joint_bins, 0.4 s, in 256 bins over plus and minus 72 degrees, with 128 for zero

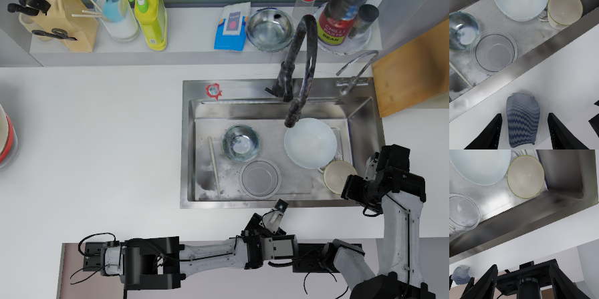R joints -19 70 51 -71 0 4, 171 -371 319, -1 0 -100, -40 -92 0, 65. L joints -85 119 78 -29 -21 -50, 97 -133 231, 38 -28 -88, -54 -84 4, 59. Camera 72 0 1239, 25 0 -97, 1 -100 0

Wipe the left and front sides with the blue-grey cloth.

128 128 128 128 128 128 178 128 128 128 128 128 129 163
